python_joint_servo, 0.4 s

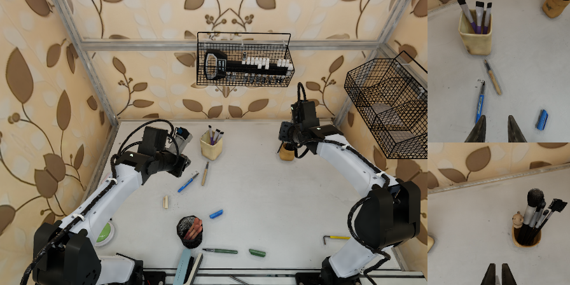R joints 14 94 82 -31 11 20, 461 -221 226, 74 0 -68, -13 -98 -14, 7. L joints -17 75 62 -34 17 9, 336 153 209, 54 -46 -71, -57 -81 9, 23. Camera -141 44 857, 66 1 -75, 1 -100 -1
right.servo_j([0.246, 1.649, 1.433, -0.539, 0.190, 0.354])
right.gripper.move(0.007)
left.servo_j([-0.292, 1.308, 1.087, -0.598, 0.290, 0.164])
left.gripper.move(0.023)

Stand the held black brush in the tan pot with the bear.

right.servo_j([0.223, 1.730, 1.549, -0.644, 0.425, 0.415])
right.gripper.move(0.000)
left.servo_j([-0.272, 1.072, 0.929, -0.554, 0.003, -0.006])
